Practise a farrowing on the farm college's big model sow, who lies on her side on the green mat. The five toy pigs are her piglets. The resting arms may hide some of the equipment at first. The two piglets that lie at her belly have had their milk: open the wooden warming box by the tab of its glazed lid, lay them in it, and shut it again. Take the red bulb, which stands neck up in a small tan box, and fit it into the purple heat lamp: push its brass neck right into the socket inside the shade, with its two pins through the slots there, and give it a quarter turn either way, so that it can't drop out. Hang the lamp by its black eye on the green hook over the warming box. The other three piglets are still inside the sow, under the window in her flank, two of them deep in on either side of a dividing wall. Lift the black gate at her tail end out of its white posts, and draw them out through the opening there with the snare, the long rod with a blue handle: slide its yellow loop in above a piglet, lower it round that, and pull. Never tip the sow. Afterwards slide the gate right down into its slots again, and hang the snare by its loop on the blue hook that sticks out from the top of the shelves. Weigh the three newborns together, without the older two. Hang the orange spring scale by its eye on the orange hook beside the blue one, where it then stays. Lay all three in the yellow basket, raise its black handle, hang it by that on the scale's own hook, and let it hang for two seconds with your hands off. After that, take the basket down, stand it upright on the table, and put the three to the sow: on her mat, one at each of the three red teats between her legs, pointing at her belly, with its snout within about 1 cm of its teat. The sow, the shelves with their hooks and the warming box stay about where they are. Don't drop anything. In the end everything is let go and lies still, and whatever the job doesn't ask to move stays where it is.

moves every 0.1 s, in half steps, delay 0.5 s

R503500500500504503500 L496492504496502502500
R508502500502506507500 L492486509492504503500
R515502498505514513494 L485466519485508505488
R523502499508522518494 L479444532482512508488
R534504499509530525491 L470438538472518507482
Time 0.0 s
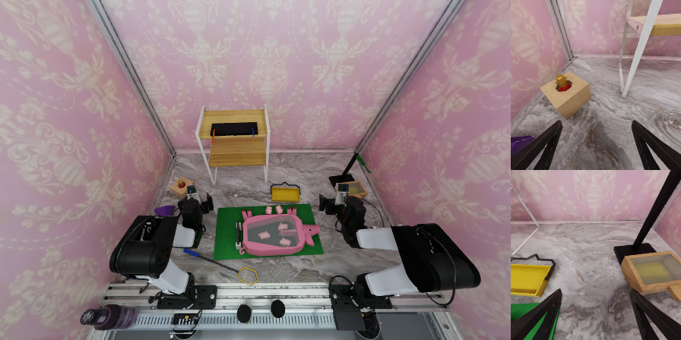C551 R588681354499541591600502500095 L430681357478535591598507521095

R541500500512536531494 L469452537459526509488
R547496500517542535491 L466480531451532506483
R551494501518544536493 L470498524448536501488
R551494501520546537490 L475512518449538496484
R552492499520546537494 L481522515449538493490
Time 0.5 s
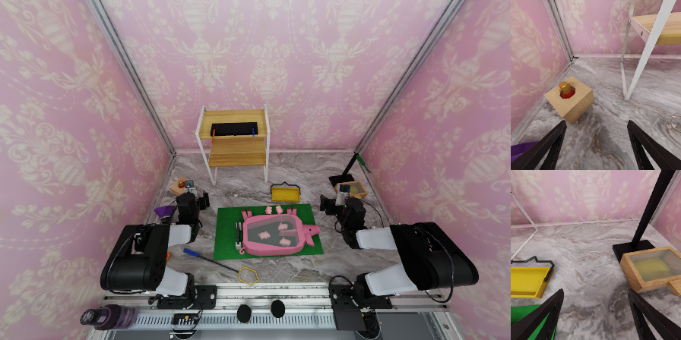C551 R589682354501541591600507495088 L427676360479539590598510519081

R554492498520546537491 L485524513454536493487
R555494496520548537494 L486518512460534493492
R555496496518548536491 L486518509468532490495
R554498495517548538494 L485522508473530488500
R552496497518546536491 L486526506477526487500
